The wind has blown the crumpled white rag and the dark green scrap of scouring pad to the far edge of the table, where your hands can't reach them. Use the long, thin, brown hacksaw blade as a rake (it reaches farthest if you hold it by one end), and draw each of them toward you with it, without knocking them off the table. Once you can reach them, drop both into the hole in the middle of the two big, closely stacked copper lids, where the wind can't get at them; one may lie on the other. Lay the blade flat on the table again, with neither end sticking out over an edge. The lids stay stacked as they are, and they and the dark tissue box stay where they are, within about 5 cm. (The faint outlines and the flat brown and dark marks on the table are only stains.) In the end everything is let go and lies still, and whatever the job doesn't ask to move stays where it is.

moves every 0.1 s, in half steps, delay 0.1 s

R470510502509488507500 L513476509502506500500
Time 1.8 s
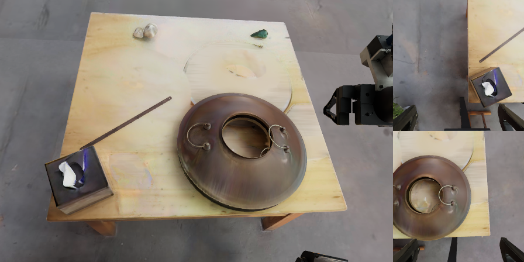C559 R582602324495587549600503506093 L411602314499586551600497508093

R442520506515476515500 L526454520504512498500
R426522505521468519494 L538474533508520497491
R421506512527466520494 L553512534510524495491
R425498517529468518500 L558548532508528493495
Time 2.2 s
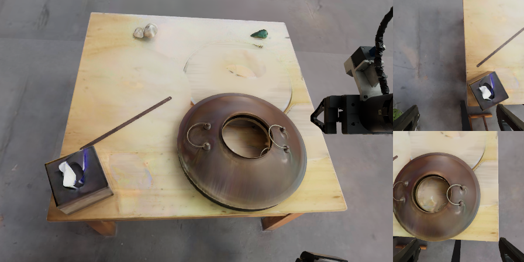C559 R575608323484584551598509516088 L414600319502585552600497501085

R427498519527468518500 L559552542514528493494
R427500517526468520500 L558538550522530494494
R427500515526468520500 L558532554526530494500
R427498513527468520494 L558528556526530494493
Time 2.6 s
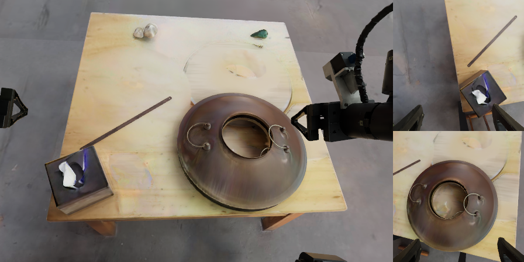C559 R566612325470578555594515530088 L423613324512585551599493488080

R425496513529466520494 L558530558526530494493
R427496513529468520500 L560530558526532494500
R425496513527466520500 L560534560526532492494
R425494513527466520500 L562536560526532492494
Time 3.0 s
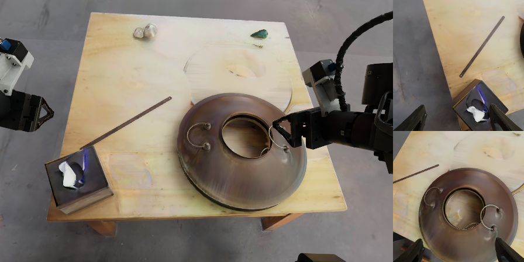C559 R556616326456569557588519544083 L431622330521581555596492475071

R427492513529468520500 L563540562524532492500
R427492511529468520494 L563544562522534492493
R426490509530468522494 L563544562522534492493
R427488511530468522500 L562542560522534492500
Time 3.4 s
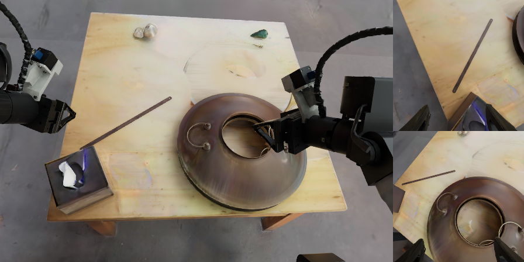C559 R545620327441559555577521560077 L440633338532577556591491460062

R427488511530468522500 L566542559522534492494
R426486509530468522500 L566542559524534492494
R426488509528468524500 L566544557522534492500
R426492509526468524494 L566544555521534490494
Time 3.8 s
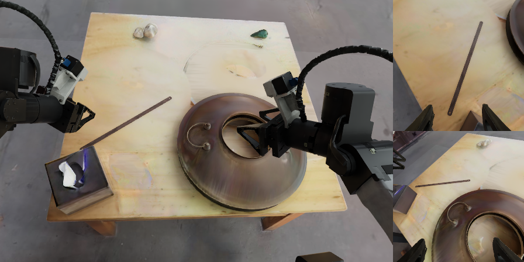C559 R536623329429548552566520572076 L448643346542573554584492447056

R426494509526468524494 L566542555521534490494
R426492507526468522500 L566542553521534490500
R428490507528468522500 L566544549521534490494
R428488505528468524500 L566548547521534490494
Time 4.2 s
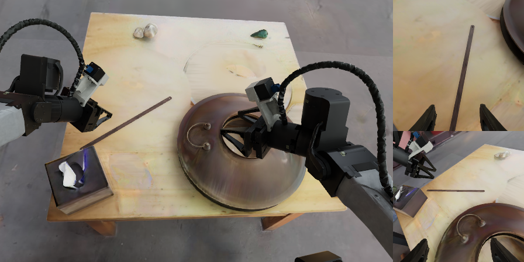C559 R526626330419537545554519582072 L456653353551568552576493435048

R430490503526468524500 L563548546521532490500
R428490503526468524494 L553556536518528493500
R428488503528468524494 L542562529516522493500
R430488501528468524500 L534562524516518493500
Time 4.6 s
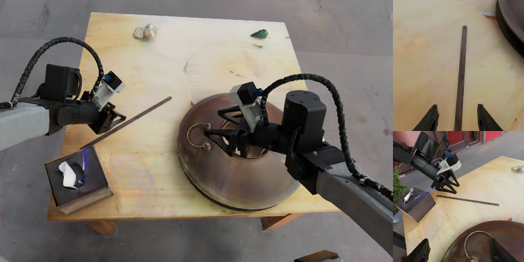C559 R516630332410526535540516590067 L462665358557565550569494428046

R430490499530468524500 L525540514514514495500
R432488497530468524500 L521516509512512495500
R435486495528470522500 L519492507510510495500
R455480493521476519500 L516488505508508495500
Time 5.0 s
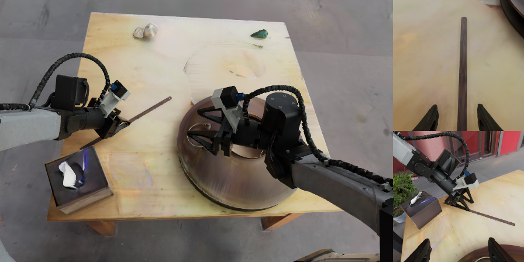C559 R507633333405517526528511595067 L463670359558564550568496427046

R463478493519480517493 L516492501506508496500
R468478494519482515493 L516494499504508496500
R466484494515482513500 L512496499504506496500
R468486496513484511500 L508500499
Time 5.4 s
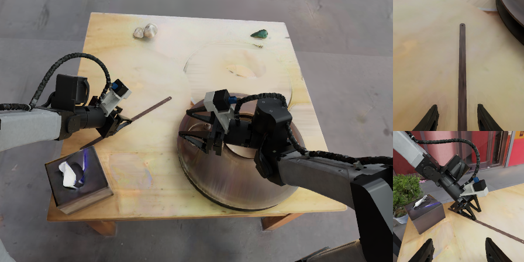C559 R502634332402510519520506598060 L464668360561561550566497425046

R470482498513486511500
R472478500513486511500 L502504498
R472482500513486511500 L500506496
R472484500511486509500 L498506496
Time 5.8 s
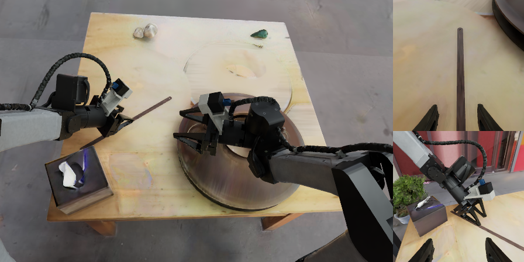C559 R499634333401506515515503599060 L465668360562561550565497424046

R478484500509488507500 L498506496
R484482497508492505500 L498504498
R488482499506494506500
R490486499504494504500
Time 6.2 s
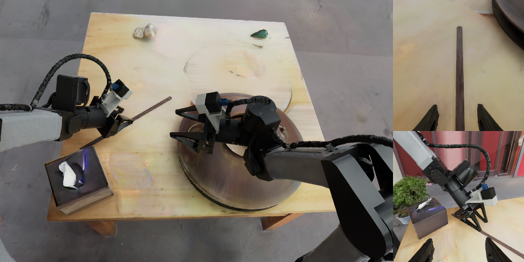C559 R498633333401503513513500599060 L465669359562561550565496424046

R490488499502494504500
R490490499
R492492499
R494496498
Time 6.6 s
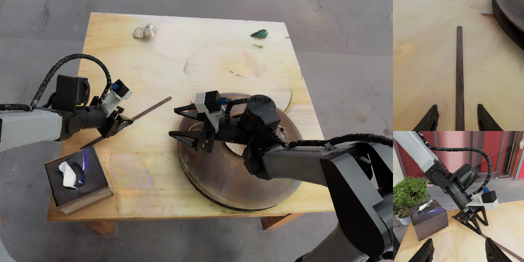C559 R496632333401502511511499599060 L465669359562561550565496424046

hold
hold
hold
hold
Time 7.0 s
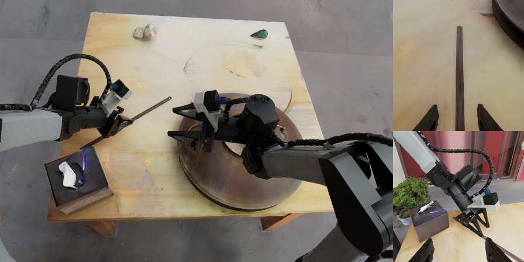C559 R496632333401502510510500599060 L465669359562561550565496424045

L508510505498500500495
L517518509498502500495
L515516511
L519506519
L518494527508498499500
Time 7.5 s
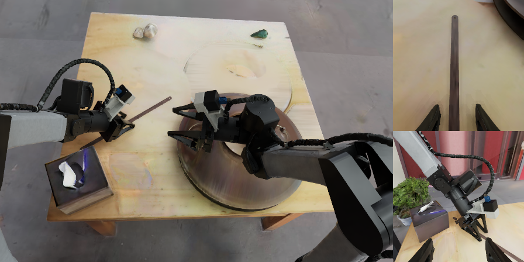C559 R496632333401502510510500599060 L466674358562563546564494424042

L520494529508498499500
L514494525508498499500
L508498522506496500494
L503506518504496500494
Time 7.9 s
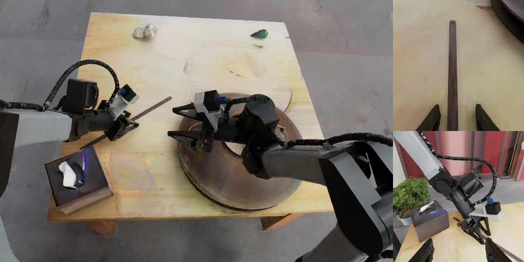C559 R496632333401502510510500599060 L468674360563562548563495422040

L503506516
L503512512
L501518508
L500518506
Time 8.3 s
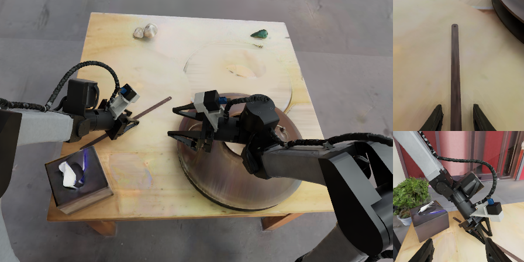C559 R496632333401502510510500599060 L469674361564559549563497422037

L498518504494496502500
L498518500494496504500
L498518500494496504500
L496518500494496504500
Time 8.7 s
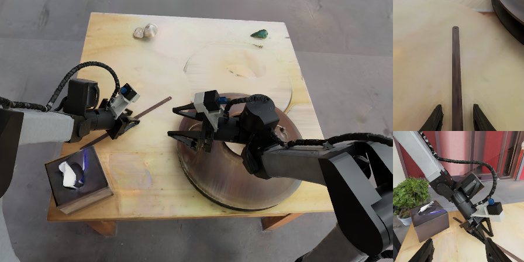C559 R496632333401502510510500600060 L469674362564559550563497422037

L496518500494496504500
L496518498494496504500
L498518496494496504500
L496516494494496504500
L496516494494496504500
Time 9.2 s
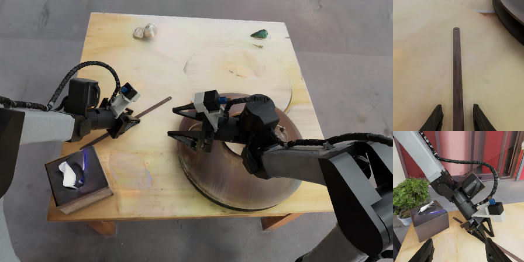C559 R496632333401502510510500600060 L470674363564559550563497423037

L496516494494498504500
L495516492494498504500
L495516492494498504495
L495518492494498502495
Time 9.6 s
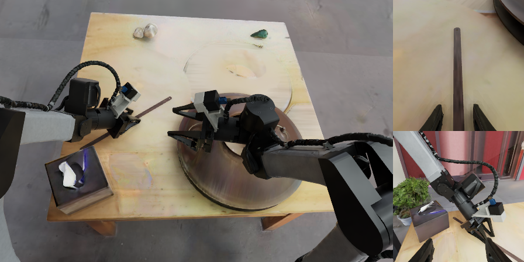C559 R496632333401502510510500600060 L470674363564559550563497423035

L493518492494498502495
L493516492494498502495
L491518493494498502495
L491518493494498502495
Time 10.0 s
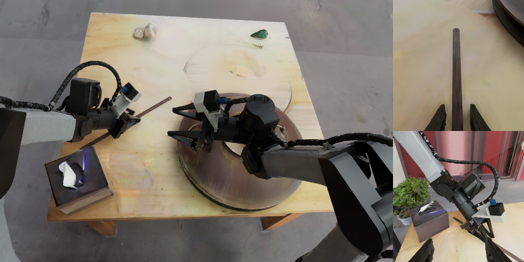C559 R496632333401502510510500600060 L470674363564559550563497423027

L491516493494498502495
L491516493494498502495
L489518493492498503495
L489516493492498503495
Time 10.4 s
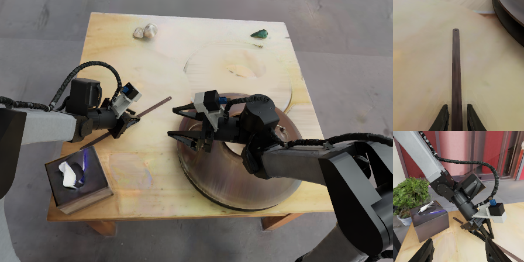C559 R496632333401502510510500600060 L470674363564559550563498423022

L489516493492498503495
L491516493494498502495
L493514492494498502495
L493514492494498502495
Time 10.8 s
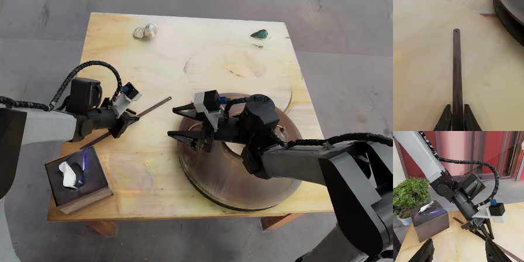C559 R496632333401502510510500600060 L470674363563559551564498423014

L491514493494498502495
L491514493494498502495
L491514493494498502495
L491514491494498502495
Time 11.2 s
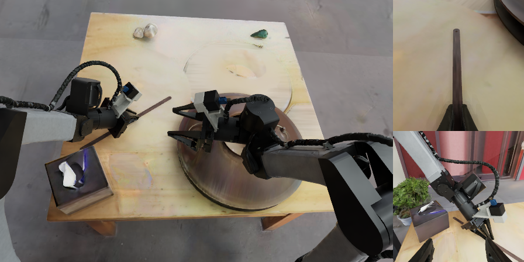C559 R496632333401502510510500600060 L470674363563559551564498423011

L491514491494498502495
L491514491494498502508
L491514491494498502500
L491514491494498502500
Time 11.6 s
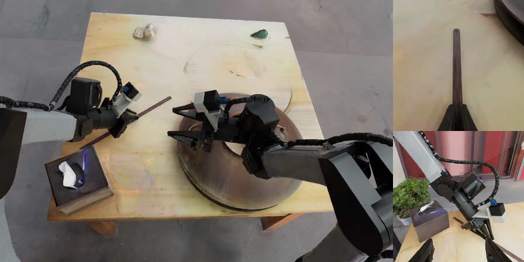C559 R496632333401502510510500600060 L470674363563559551564498423011

L491514491494498502500
L491514491494498502500
L493514490494498502500
L493514490494498502500
L500500500500500500500
hold
hold
hold
hold
L500502498
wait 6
L500486498
L500468498
L500436498
L500404498
L493374486504512498500
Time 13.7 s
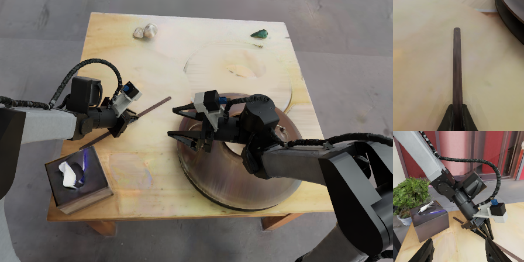C559 R496632333401502510510500600060 L469674362561563548565495424011

L491350481510526493500
L490342475517540487500
L486346469523550480500
L489362457521558478500
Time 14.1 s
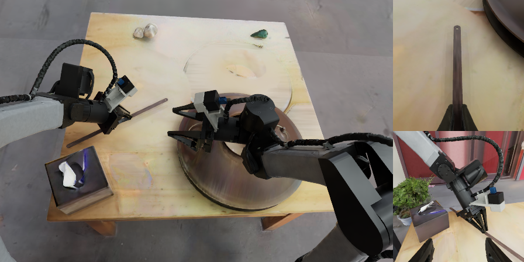C559 R496632333401502510510500600060 L465663357564566538557492418011

L492372446521564478500
L496372442520566476500
L496374438522566476500
L493382434520564474500
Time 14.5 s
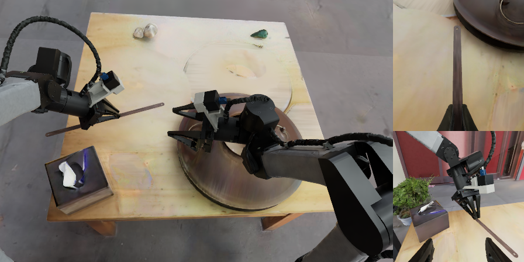C559 R496632333401502510510500600060 L460651349576563518530491405011

L493394430516564475500
L493404428510562473500
L493406424508560473500
L515414435508548473500
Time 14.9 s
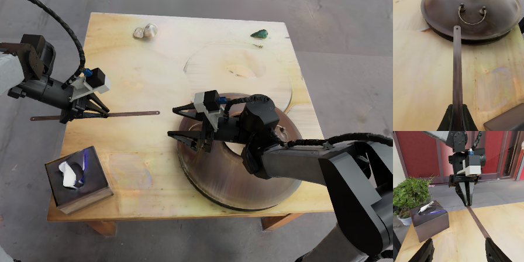C559 R496632333401502510510500600060 L456644343580560498504492400011

L534420447508532475500
L543430463508520477500
L541436481511510479500
L538438495513504479500
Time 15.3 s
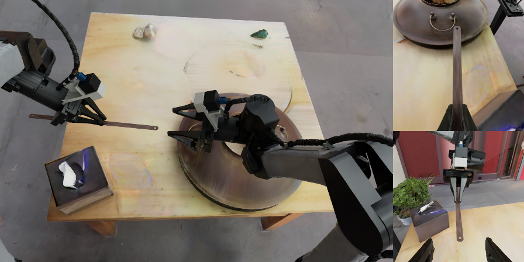C559 R496632333401502510510500600060 L458641335580558484489488401011

L534440504515500481500
L534440506515498481500
L536440505515496481500
L537440507515496481500
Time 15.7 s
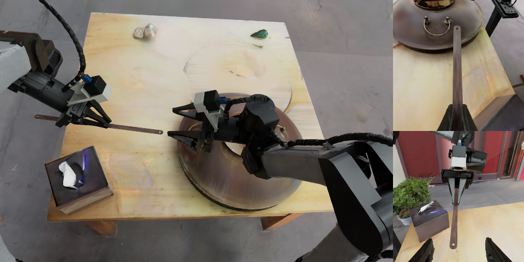C559 R496632333401502510510500600060 L461641334580557482487488402011

L537440507517494481500
L530438506517494481500
L525436506517496481500
L519432509519496481500
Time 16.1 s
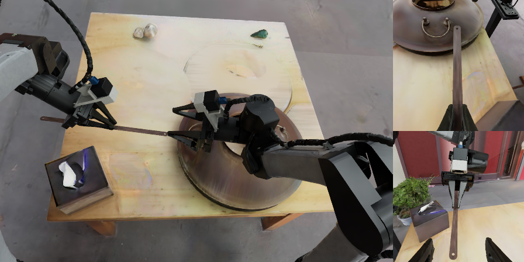C559 R496632333401502510510500600060 L463642334580557482487487402011

L519430509519496481500
L517430509519496481500
L519430509519496481500
L517434509517496483500
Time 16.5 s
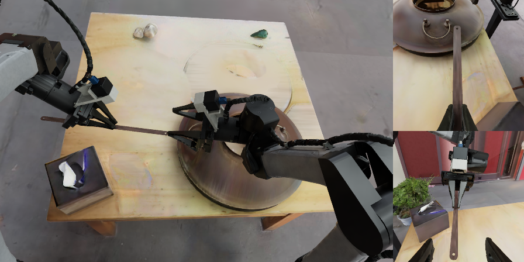C559 R496632333401502510510500600060 L464640334581556483487489401011

L513448507513496485500
L510468505509498489500
L506486506504500494500
L502498504
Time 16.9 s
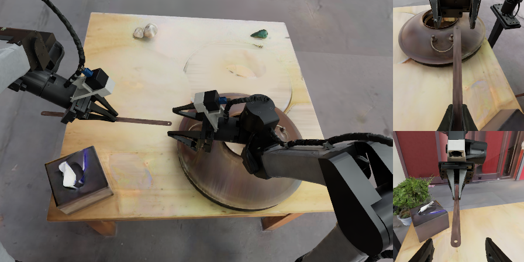C559 R496632333401502510510500600060 L466633335585551488488496401011

hold
L500506500
L498508500
L498508500
L498508500
L498508498
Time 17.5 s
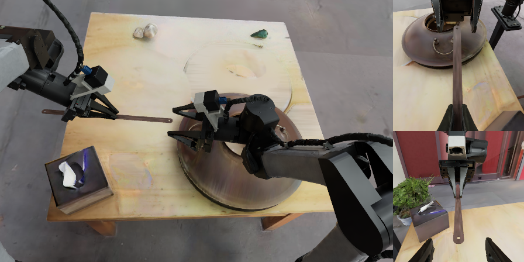C559 R496632333401502510510500600060 L466632336585551489488497401011

L498510498
L498508498
L498508498
L498508500
L498506500
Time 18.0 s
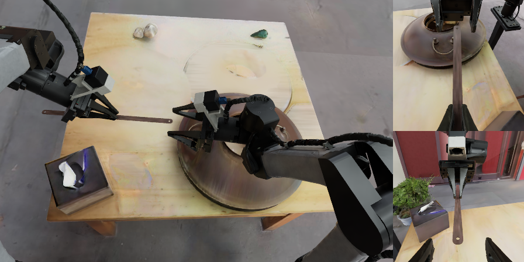C559 R496632333401502510510500600060 L466633335585551488488496401011

hold
hold
hold
R490500501500500498485
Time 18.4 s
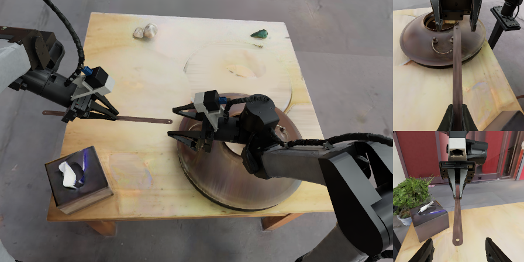C559 R496632333401502510510500600060 L466633335585551488488496401011

R482500501500500496485
R478500502500500496492
R484500505
R488502507502504498484
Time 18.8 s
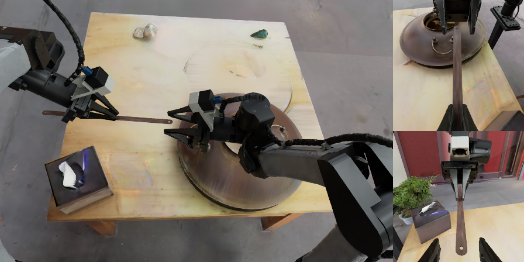C559 R493632332400503508509500600042 L466633335585551487488496401011

R486504507502504498484
R482502505502502496492
R480500507
R486500507
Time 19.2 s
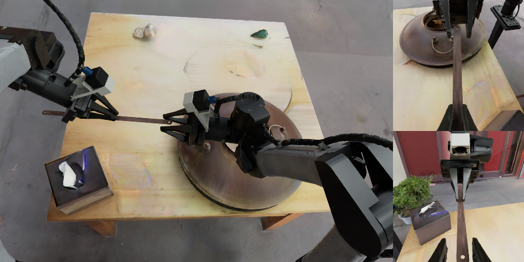C559 R490632332400504509509500600031 L466633335585551487488496401011

R492502507500502498470
R498504506500502498469
R498502504500502500488
R500502504500502500490
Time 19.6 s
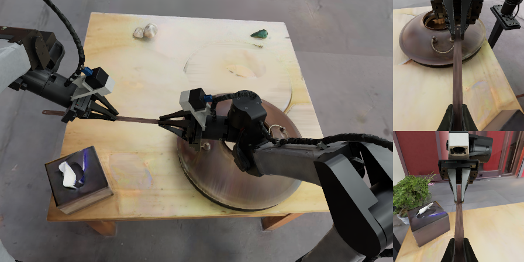C559 R490632333401505509509500600011 L465633335585552487488496401011

R500502504500502500490
R498502502500500500490
hold
hold
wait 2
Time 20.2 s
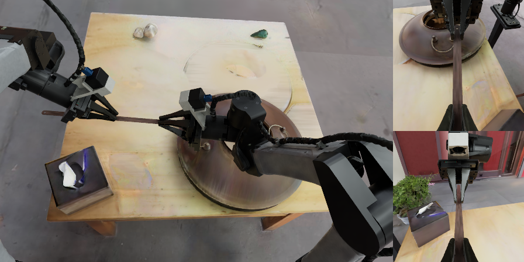C559 R490632333401505509509500600011 L465634335585552487488496401011

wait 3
L502498500500498498529
L502498500500498498529
L502498500500498498516
R502494498
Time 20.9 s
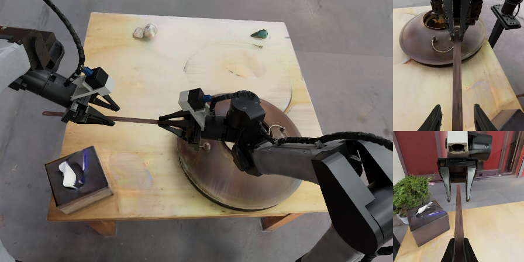C559 R490633333401505510510501600011 L465634335585552488488496401039

R502494498
R502494498
R502494498 L492472497
R502494498 L484442497
